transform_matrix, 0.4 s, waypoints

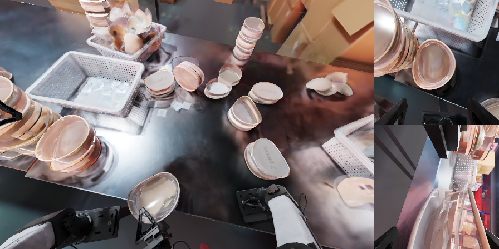R 6 108 24, 86 42 -28, 23 16 96, 93. L 225 354 306, 43 5 -90, 6 -100 -3, 74. Camera 59 10 530, 47 -12 -87, -12 -99 7
right matrix: -0.454 0.234 0.860 0.006 0.890 0.165 0.425 0.108 -0.042 0.958 -0.283 0.024; gripper: 0.093
left matrix: 0.903 0.055 0.425 0.225 0.038 -0.998 0.050 0.354 0.427 -0.029 -0.904 0.306; gripper: 0.074

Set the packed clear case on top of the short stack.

right matrix: -0.454 0.241 0.858 0.009 0.891 0.146 0.430 0.110 -0.022 0.960 -0.281 0.028; gripper: 0.095
left matrix: 0.901 0.021 0.434 0.227 0.019 -1.000 0.009 0.357 0.434 0.000 -0.901 0.312
